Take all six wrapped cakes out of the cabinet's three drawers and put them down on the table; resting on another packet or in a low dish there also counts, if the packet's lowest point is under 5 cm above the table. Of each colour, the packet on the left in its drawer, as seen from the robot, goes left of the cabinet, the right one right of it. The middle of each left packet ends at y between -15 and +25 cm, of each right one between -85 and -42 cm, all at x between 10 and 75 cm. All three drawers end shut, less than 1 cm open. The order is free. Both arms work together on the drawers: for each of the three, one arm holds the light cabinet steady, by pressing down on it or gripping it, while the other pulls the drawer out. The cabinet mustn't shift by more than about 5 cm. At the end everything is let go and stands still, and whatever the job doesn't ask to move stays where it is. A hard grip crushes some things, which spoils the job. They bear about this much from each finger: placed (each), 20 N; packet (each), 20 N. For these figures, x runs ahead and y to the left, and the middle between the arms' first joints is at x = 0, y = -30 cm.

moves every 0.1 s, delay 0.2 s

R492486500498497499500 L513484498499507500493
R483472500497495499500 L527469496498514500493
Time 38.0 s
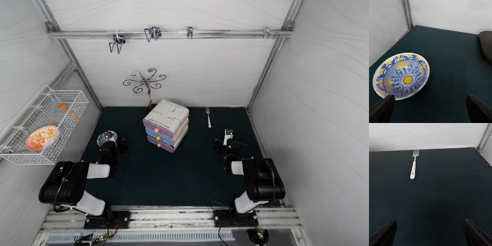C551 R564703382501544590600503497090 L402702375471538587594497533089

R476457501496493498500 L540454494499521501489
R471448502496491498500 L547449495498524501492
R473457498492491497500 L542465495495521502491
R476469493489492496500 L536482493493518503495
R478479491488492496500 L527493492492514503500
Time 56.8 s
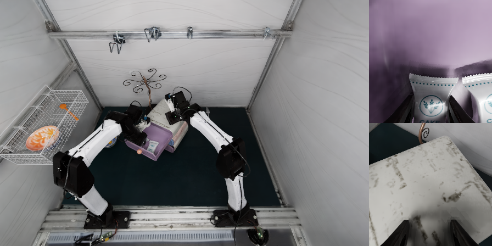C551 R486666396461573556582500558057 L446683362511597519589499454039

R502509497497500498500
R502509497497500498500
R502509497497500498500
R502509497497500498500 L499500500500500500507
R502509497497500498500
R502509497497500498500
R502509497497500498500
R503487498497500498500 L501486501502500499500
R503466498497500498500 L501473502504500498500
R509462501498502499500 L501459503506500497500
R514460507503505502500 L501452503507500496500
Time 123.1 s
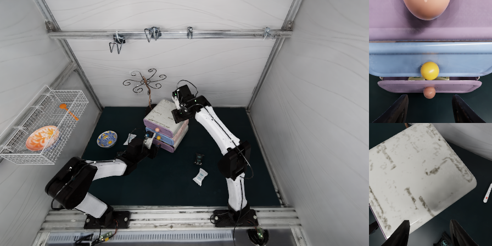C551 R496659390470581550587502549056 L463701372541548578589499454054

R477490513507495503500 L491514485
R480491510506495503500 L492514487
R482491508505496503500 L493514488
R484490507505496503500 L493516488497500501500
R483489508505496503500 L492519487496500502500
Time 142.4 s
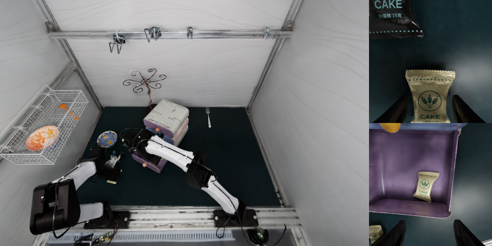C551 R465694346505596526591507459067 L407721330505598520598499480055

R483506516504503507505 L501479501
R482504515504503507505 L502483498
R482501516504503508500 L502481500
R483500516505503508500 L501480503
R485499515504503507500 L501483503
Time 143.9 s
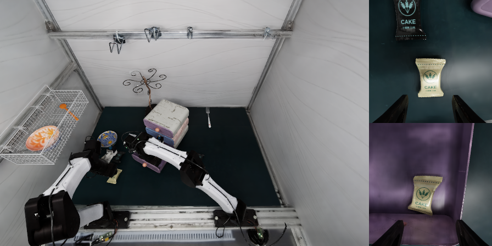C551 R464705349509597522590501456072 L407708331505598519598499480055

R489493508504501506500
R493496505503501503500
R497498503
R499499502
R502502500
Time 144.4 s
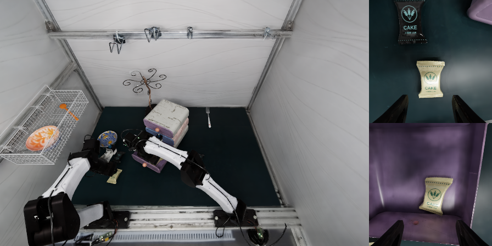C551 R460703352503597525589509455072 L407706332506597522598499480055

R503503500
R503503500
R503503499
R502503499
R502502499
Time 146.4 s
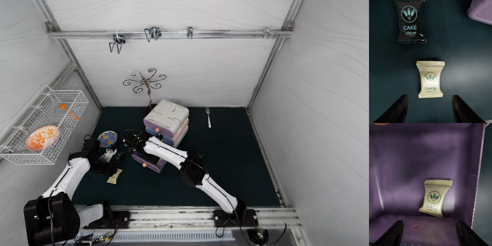C551 R461705353506596526588507454072 L407706332506597522598499480055

R503520507499502496500
R499510508
R498507508501501500500
R499508507500501499500
R498507507
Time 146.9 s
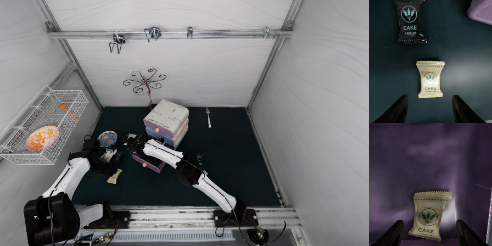C551 R464716354514596524587499451072 L407706332506597522598499480055

R501507505
R505506502
R506506502
R502502504
R499498505501500503500
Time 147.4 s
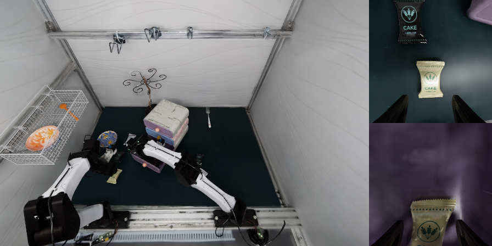C551 R464721355518596523587496450072 L407706332506597522598499480055

R498498504
R498498504
R498498504
R498498504
R498498504
R498498503
R497498502
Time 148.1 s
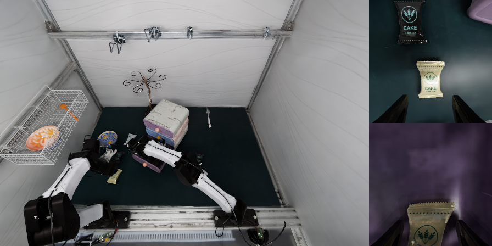C551 R465721356517596524586497450072 L407706332506597522598499480055

R497498501
R497498500
R497498500
R497498500
R498498499500499501488
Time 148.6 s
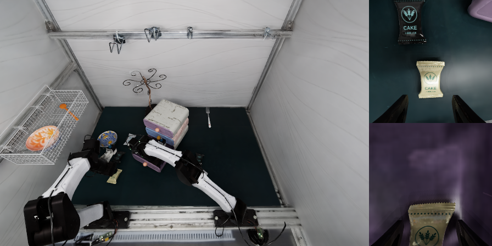C551 R465721357517596524586498449072 L407706332506597522598499480055

R499498499500499500488
R500498498500500500481
R502497497499500499487
R502498497499500499493
R502498498
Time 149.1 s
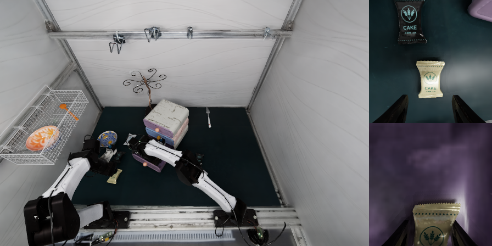C551 R464721357515596525587500450052 L407706332506597522598499480055

R502498498
R503497498
R502498499500500499488
R500498499500500500488
R500498500500500500493
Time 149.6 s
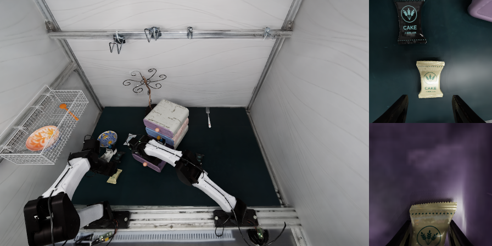C551 R465721357516596524587498450046 L407706332506597522598499480055

R499498501
R498498502
R497498502
R497499502
R498501501
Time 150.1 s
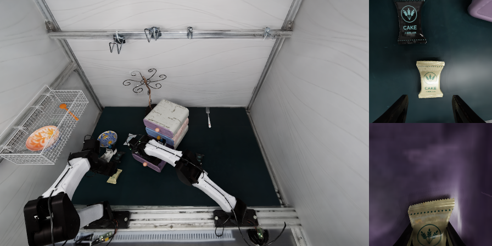C551 R465721356517596523587497450037 L407706332506597522598499480055

R499502501
R499502501
R499502501
R499502501
R499502501
R499502501
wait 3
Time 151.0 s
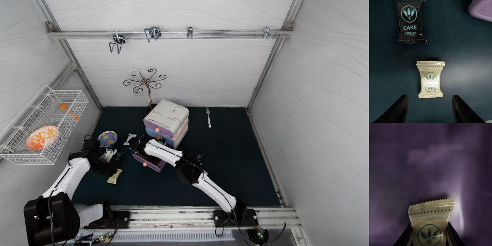C551 R465720357515596524587498450037 L407706332506597522598499480055

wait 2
R501501500500500500504
R500502500
R501502500500500500495
R502501499500500499493
R502501499500500499495
R502500499
R502500499
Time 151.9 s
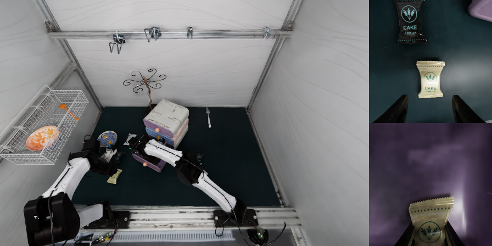C551 R464720357515596524587499450035 L407706332506597522598499480055

R502500499
R503500499
R503500500
R503500500
R502500499
R502500499
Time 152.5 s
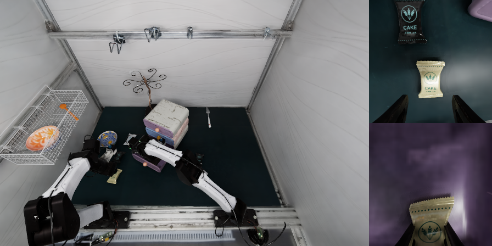C551 R464720357514596524587500450035 L407706332506597522598499480055

R502500499
R502500499
R502500499
R502500499
R502500499
R502500499
R502500500
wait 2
R497501501
R496501502
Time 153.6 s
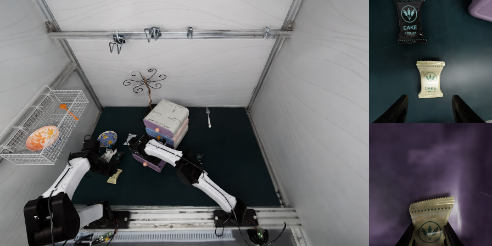C551 R466720356517596523587497450035 L407706332506597522598499480055

R495501503
R496501503
R496488504504500502495
R497474505507500503495
R498460505510500504495
R498446505512501505495
R497436503514501506495
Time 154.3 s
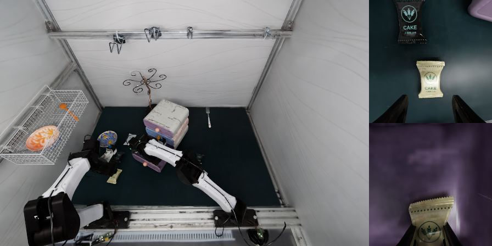C551 R466719357518595525587497450032 L407706332506597522598499480055

R505435496513500507495
R514439490512500506508
R525454483509500505500
R525466483507499507500
R526479481505499506500
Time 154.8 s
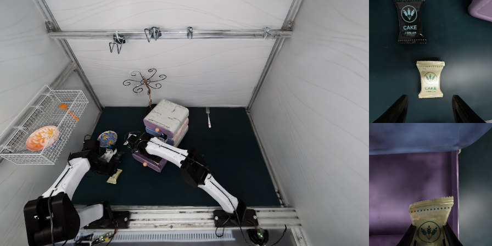C551 R471704355517592535587503451032 L407706332506597522598499480055

R525486481504498507500
R521487484504498507500 L509498512505503499500
R519487486504498507500 L519496524509505497500
R513486489504498508500 L524495530511506496500
R519488491503497507500 L531496531516507493500
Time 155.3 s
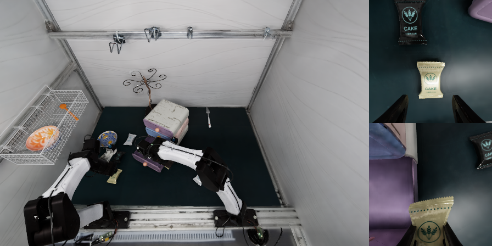C551 R486700347518592536587503451032 L407706333506597523598499479055

R526490492502496506500 L536498529519508491500
R532491499501495505500 L542500523520509491500
R534492506500494505500 L545497521522509491500
R532495516499493505500 L545496516522508491500
R529498520498491504500 L545497511521506491500
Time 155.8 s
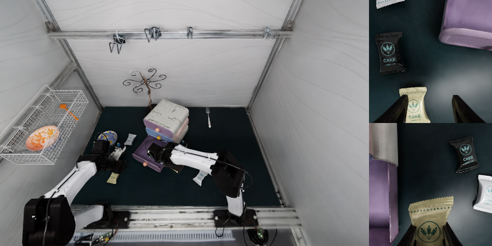C551 R498700343516591537588504454032 L419708340514592537595498468055

R523500525497490504500 L545497505520505491500
R519500527497489504500 L545496502519505492500
R517500530497489505500 L543495507520503492500
R517500530498488505500 L542494513520501492500
R517501530498488504500 L534492528518498492500
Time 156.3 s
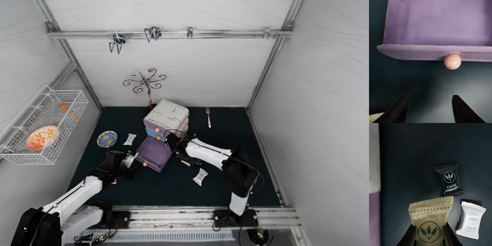C551 R513701353515593534590501457032 L438712337528581551589497455055

R516502531498488504500 L528488540517496492500
R515503532498488504500 L524485550516496492500
R515505533498488503500 L526481553517497491500
R513505536498488504500 L529476557519499491500
R512503537499488504500 L531473559520499490500
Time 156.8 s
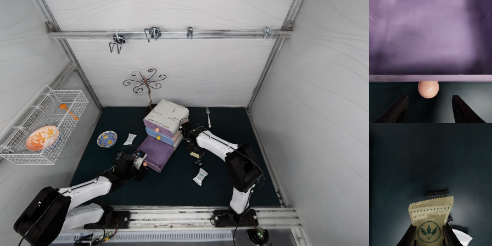C551 R525703366514594530593498463032 L448717343532575558589498454055

R512504538499488504500 L532473559520500490500
R512507538499488504500 L531475558520499490500
R511514535499489504500 L531476557520500490500
R509519533500489504500 L530477556520500491500
R504526526501491504500 L529479554519500491500
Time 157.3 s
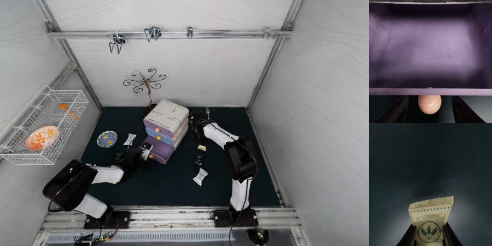C551 R535707379512596526596496471032 L456718359535566566589498454055

R499531522502493505500 L529481552519500491500
R493526516504494505500 L525483545516500493500
R491523511504495505500 L522484538512500494500
R492515507503497505500 L517482526510500496500
R492509507503497505500 L512483518508500496500
